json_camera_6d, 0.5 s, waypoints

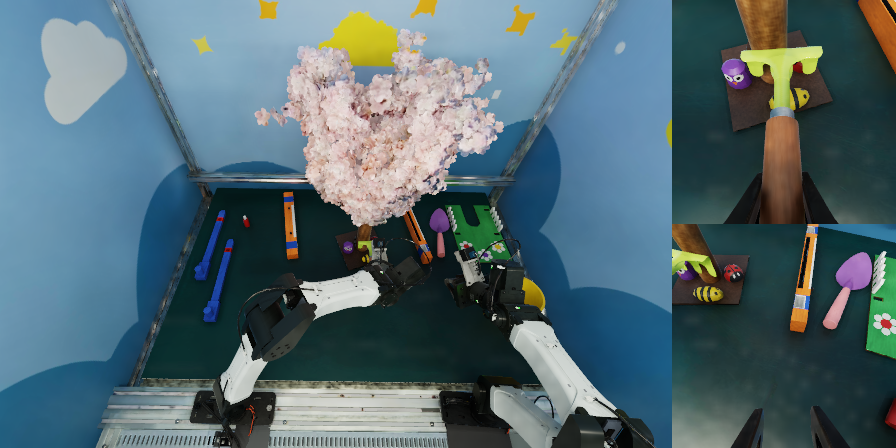R 329 157 843, -25 -14 96, 95 -25 21, 33. L 114 139 895, -4 -14 99, 100 -3 4, 22. Camera 870, 1 -64 -77
{"right": {"position": [0.329, 0.157, 0.843], "rotation": [-0.205, -0.959, -0.198, 0.947, -0.245, 0.210], "gripper": 0.033}, "left": {"position": [0.114, 0.139, 0.895], "rotation": [-0.022, -0.990, -0.137, 0.999, -0.027, 0.035], "gripper": 0.022}}

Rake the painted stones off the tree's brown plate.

{"right": {"position": [0.329, 0.157, 0.843], "rotation": [-0.204, -0.959, -0.198, 0.947, -0.245, 0.210], "gripper": 0.033}, "left": {"position": [0.116, 0.147, 0.909], "rotation": [-0.027, -0.986, -0.162, 0.999, -0.033, 0.036], "gripper": 0.000}}
